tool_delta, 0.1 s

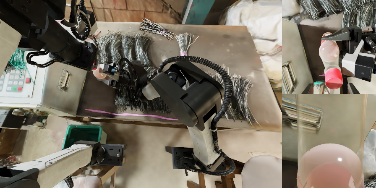R -191 440 278, -98 0 21, 20 -30 93, 50. L -178 300 235, -1 94 33, 95 11 -28, 46. Camera 552, -2 93 38, 100 3 0

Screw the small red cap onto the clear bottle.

R500500500500500500485 L498502497499498501501
